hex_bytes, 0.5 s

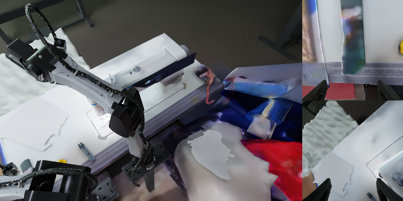R -343 539 463, -22 77 60, 96 29 -2, 72. L -481 794 99, -18 97 15, 82 7 56, 80. Camera 862, -2 84 54, 100 2 0

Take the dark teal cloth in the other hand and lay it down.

8008008008008008003958407E66E47F97FB7FF23B
